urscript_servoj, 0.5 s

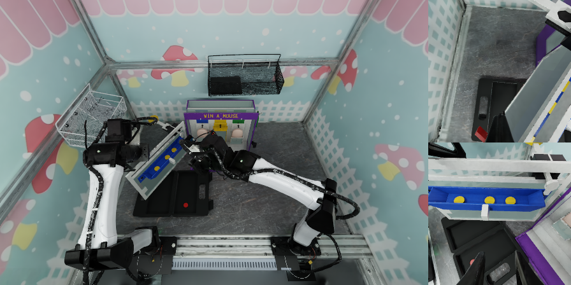R joints 60 97 95 -31 1 0, 254 129 293, 43 71 -56, 86 -51 1, 31. L joints 4 70 89 -74 -1 0, 280 328 305, 58 6 -81, 9 -100 -1, 0. Camera -126 37 881, 62 1 -78, 0 -100 -1
servoj([1.0553, 1.7005, 1.6542, -0.5487, 0.0259, -0.0027]) # right
rq_move(170) # right
servoj([0.0611, 1.2176, 1.5578, -1.2838, -0.0177, -0.0031]) # left
rq_move(255) # left

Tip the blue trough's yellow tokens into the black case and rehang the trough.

servoj([1.0713, 1.7437, 1.7458, -0.6272, -0.0052, -0.0117]) # right
rq_move(173) # right
servoj([0.0649, 1.2176, 1.5565, -1.2850, -0.0177, -0.0023]) # left
